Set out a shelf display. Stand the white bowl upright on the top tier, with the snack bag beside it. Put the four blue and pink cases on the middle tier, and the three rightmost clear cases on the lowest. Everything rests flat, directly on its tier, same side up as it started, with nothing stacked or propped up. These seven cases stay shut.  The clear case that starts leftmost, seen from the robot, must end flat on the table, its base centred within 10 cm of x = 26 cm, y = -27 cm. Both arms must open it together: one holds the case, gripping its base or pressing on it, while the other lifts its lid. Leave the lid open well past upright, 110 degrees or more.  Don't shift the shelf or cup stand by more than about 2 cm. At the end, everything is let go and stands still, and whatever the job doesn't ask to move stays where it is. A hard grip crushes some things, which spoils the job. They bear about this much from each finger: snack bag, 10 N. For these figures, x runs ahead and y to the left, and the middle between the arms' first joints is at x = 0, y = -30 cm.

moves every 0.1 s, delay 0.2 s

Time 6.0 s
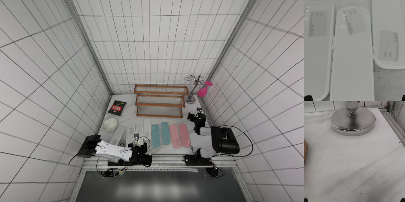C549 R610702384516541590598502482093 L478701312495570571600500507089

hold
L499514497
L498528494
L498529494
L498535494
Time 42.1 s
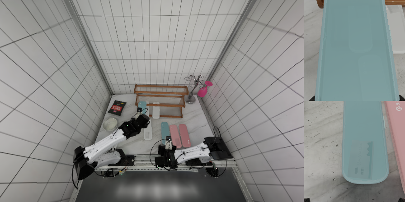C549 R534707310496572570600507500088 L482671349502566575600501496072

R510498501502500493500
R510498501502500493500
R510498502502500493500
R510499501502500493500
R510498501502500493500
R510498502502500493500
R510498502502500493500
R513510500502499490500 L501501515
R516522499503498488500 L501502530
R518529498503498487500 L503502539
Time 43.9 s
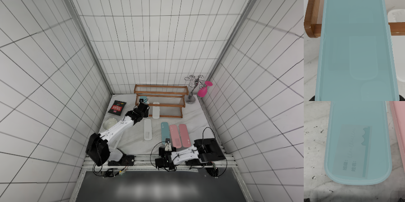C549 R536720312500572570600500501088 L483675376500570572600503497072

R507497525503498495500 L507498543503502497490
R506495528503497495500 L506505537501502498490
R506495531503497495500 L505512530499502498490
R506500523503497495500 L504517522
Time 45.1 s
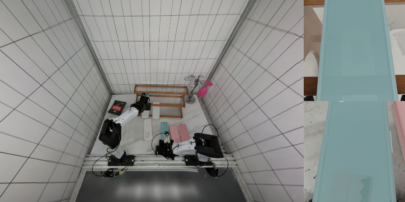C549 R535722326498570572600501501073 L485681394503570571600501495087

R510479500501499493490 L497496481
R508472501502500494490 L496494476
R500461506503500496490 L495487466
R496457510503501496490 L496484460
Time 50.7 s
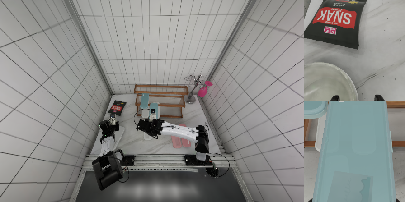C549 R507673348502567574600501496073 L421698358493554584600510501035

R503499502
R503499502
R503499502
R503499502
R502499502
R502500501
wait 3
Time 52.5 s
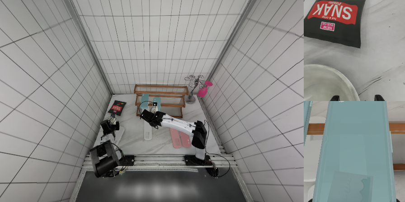C549 R513675369510563577599495491073 L419705362494555583600509501033

R488502541501495505490 L499508503
R486501542501495505490 L499505503
R485500538501495506490 L500503503
R486508532499495506490 L500503503501500501490
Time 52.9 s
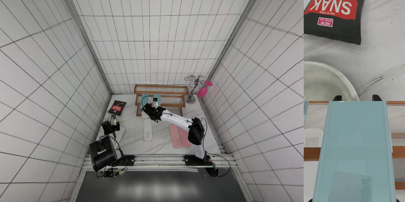C549 R514676383511563577599495491073 L419708362494554584600509501030

R487515526497494506490 L500504502500500500490
R485520518496494506490 L500504501499500500475
R485522512497495506490 L500504500499500500479
R484514506498495506490 L501504500499500500488
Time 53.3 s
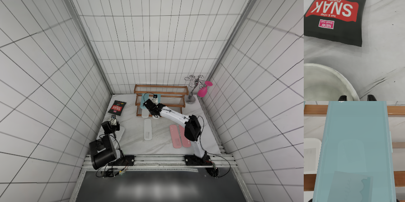C549 R515681392510564576599494491073 L419708363493553585599510501014

R485510502499496506490 L501505500499500500488
R488510500498496505515 L501505500499500500488
R489510500498496504515 L500505500
R490509499498496504513 L500491500
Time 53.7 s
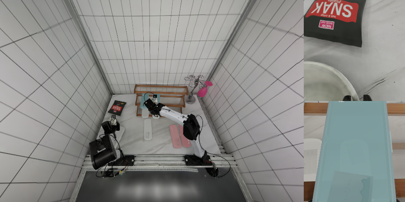C549 R513682394508564576600496492073 L419708363493552585599510501013

R490509499497497503500 L500476500
R490501484497497503500 L500462501
R489493470497497503500 L498449505
R490485459498497504500 L496449507501500502492
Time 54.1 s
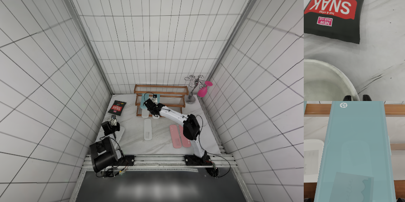C549 R513682394508564576600496492086 L420706361495555583600508501010

R491476451499497504500 L497455505500500501492
R494467453500499505500 L498463504500500501492
R496471454501500506500 L499473503
R497483453501500505500 L498479504
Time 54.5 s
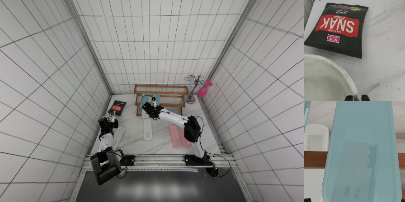C549 R510680382506566575600495496086 L419693362494555583600508501010

R496492456501500504500 L497482506503500502492
R494505459501499503500 L496480508504500503492
R492514464502499504500 L495477510506500504492
R492521465502499504500 L495476511506500505492
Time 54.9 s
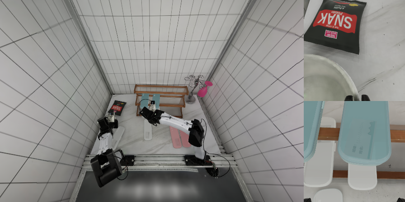C549 R507678369505565576600496497086 L420694360496559581600506501010

R491512474503499506500 L494475512507500505492
R488509475504499508500 L494475512507500505492
R486510474504499509500 L493474512507500505492
R486516470504498508500 L493474512507500505492
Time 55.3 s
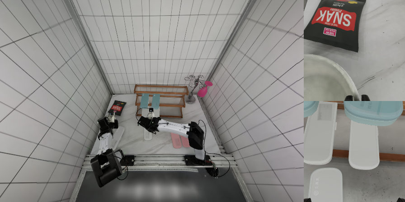C549 R506687359505564577600492500086 L420694360496559581600505501010

R486512474503498508500 L493474512507500505492
R487515474503498508505 L493475512507500505492
R486518474503499508505 L494475512507500505492
R487525470503499506500 L494478510506500505492
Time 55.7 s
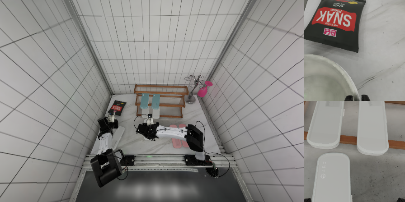C549 R503693351501562579600494503088 L420693360496559581600505501010

R487522474502499505500 L495482508505500504492
R489525476501499504500 L495483508505500504492
R493524481501500503500 L495483508505500504492
R494522482 L495483508505500504492
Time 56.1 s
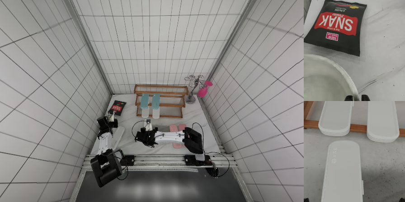C549 R499698343497559581600497505090 L420692361495558582600506501010

R495520484500500502500 L495483508505500504492
R495518484 L495483508505500504492
R497515487500499502500 L496485507505500504492
R498515489 L497490505504500503492
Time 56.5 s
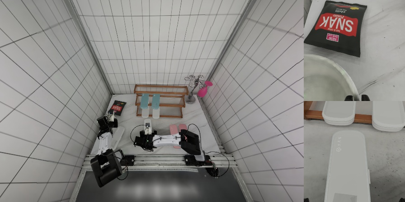C549 R497703339497558581600498505090 L419690362495557582600507501010

R499515489 L498494502502500502492
R498515489 L498496502
R499515488499499500500 L498496502
R499513490 L498496502
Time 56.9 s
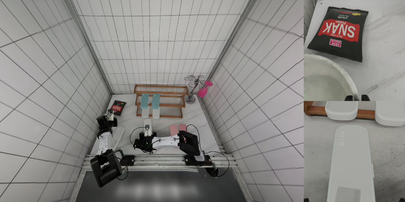C549 R496705337496557582600499505090 L419689362494555583600508502009

R500510492 L499496502
R501509494 L499496502
R501509495 L499497501
R501508495 L498497501
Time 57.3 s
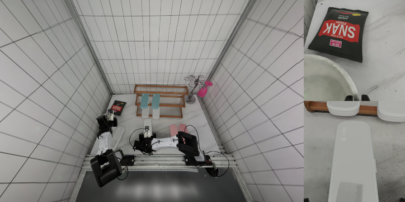C549 R496706336496557582600499506090 L419689362494555583600508502009

R501508495 L499497501
R501509495 L499497501
R501509495 L499497501
R501509495 L499497501
R502509495 L499497502
R502508495 L499497502
R501508495 L499497501
R500506495 L499497501
R500506495 L499497501
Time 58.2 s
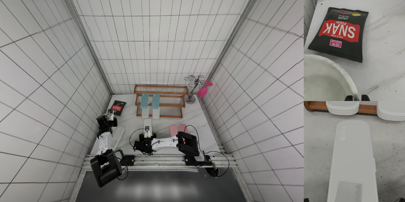C549 R496707336496557582600499506090 L419689362494555583600508502009

R501506496 L499497501
R501505496 L499497501
R501505496 L499497501
R501506496 L499497501
R501505496 L499497501
R501506496 L499497501
R501506496 L499497501
R501505496 L499497501
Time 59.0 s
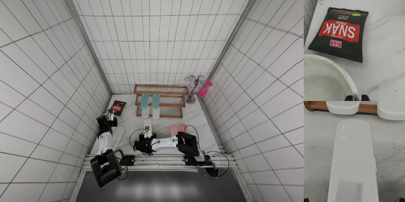C549 R496707335496557582600499506090 L419689363494555583600508501009

R501505496 L499497501
R501505496 L500498501
R501506496
R501505496
R501505497
R501505497
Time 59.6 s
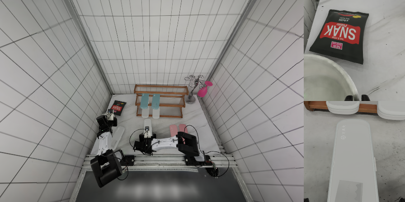C549 R496707335496557582600499506090 L419688363494554584600509501009

R501505497
R501505497
R501505497
R501504497
R500504497
R499503498
R500502499
R500502499
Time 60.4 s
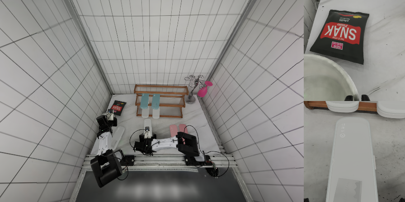C549 R496708335496557582600499506090 L419688363494554584600509501009

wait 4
R498511500 L511491502500502500492
R497521502 L522481504500505500492
R496530503 L532472505500507499492
R497531503500499500500 L535469504500507498492
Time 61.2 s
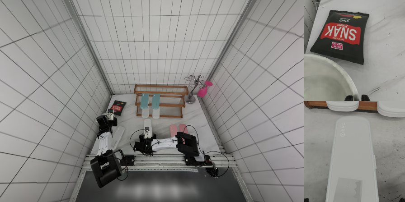C549 R496710335496557582600499506090 L421686364495553584599510499009

R496526503 L534474501497506497492
R495522503 L533481499495506497492
R494515503 L532483499493505496492
R495511502 L532483499494505497492
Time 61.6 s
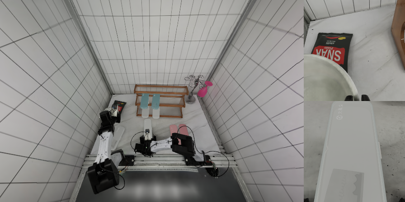C549 R496720335496557582600498506090 L433672367504549587599512489009

R497508501 L532482499494505497492
R499508501 L532481499494505497492
R501509501 L531482500494505498492
R501510501 L530483501494505498492
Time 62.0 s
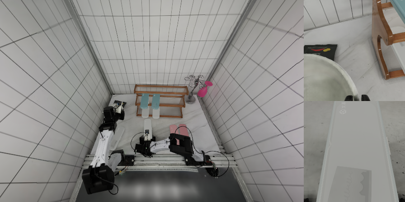C549 R495722335494557582600501506090 L445663368513549587597511480009

R501510500 L530485502493504498492
R502510500498499498500 L530486502492504498492
R502510500497499498500 L530485502493504499492
R502510500497499498460 L530485502493505499492
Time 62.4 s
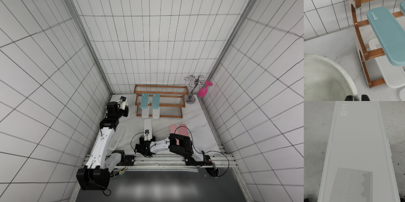C549 R495722335494555583600501507090 L456652370521548585595509471009

R502510499497499498460 L530486502493505500492
R502511498497499498478 L529487503493505500492
R502511498497499497478 L530487503493505500492
R502511499497499497478 L530487502492505500492
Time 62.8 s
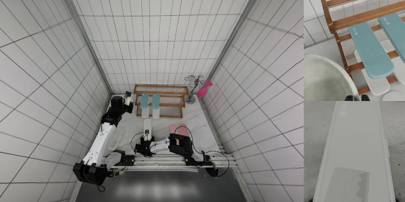C549 R494722335494555583600501507072 L468642371529548583592508463009

R503511499497499497490 L530487502492505500492
R503508492497499498490 L530487502493505501492
R503506485497499498490 L530488502493505501492
R505504481497500498490 L530490503493505501492
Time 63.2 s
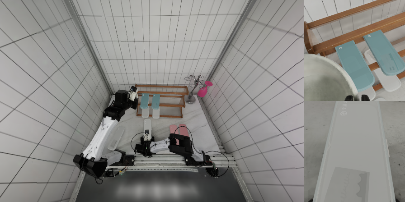C549 R494722335494555583600501507072 L479632373537548580589507455009

R508487483498500498490 L532489507492506501492
R512470490499501498490 L534489511492506502492
R524464498500502498490 L529494516493505502492
R534458504501503500490 L524502519493504503492
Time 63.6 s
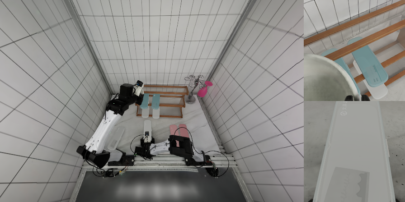C549 R496721331494555583600499507072 L490622376544548576585506448009

R532463505502503502490 L514510515492503503492
R534470507502503502490 L511515517492502503492
R537477509503504502490 L508517518493502503492
R544480512503505502490 L507517522494502502492
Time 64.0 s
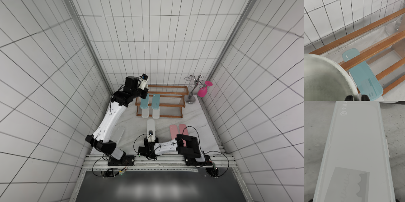C549 R505714330496555583600498506072 L496619382546548575584505446009

R530479511503504504490 L506517517495503502492
R527478511504504505490 L503518520495502502492
R529478510504504505490 L501516524496502502492
R539478511504504504490 L502514529497501502492
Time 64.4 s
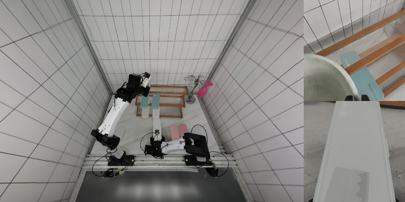C549 R518712332500556583600496503072 L498621388547550573583504444009

R530479511504504504490 L502515523496502502492
R529479511505503504490 L502518522496502502492
R531480511505503503490 L502517523496502502492
R540481511505503502490 L501517527496502502492
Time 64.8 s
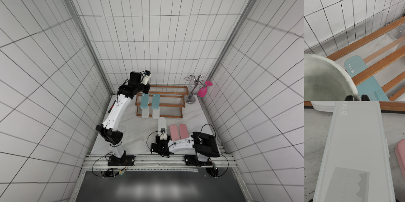C549 R529710334502555583600498499072 L499621396547550573583505444009

R530480511505503502490 L501517522496501502492
R514483509505502502490 L501523524495502502492
R501486507504501502490 L502526526494502503492
R499488505504500502490 L502527528495502503492
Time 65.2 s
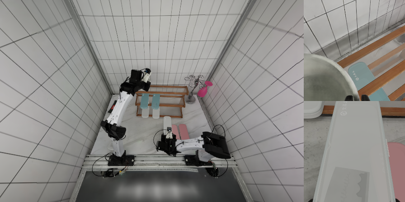C549 R541708336504555584600498496072 L499623403546549573583505444009

R500489505504501501490 L501532525494501503492
R500489505504501501490 L501538516492501504492
R501489505504501501490 L501537512493502503492
R501489505504501501490 L501537507491502504492
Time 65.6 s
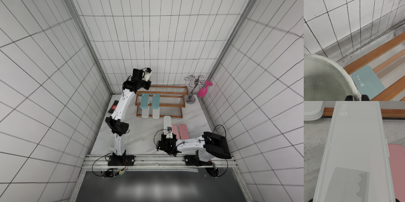C549 R540708336504554584600498496072 L500627411546551573583505444009

R501489505504501501490 L500542504489502504492
R501489505503501501490 L499543501488502504492
R501489505503501501490 L498548499486501505492
R500490505503501502490 L498543499487501504522
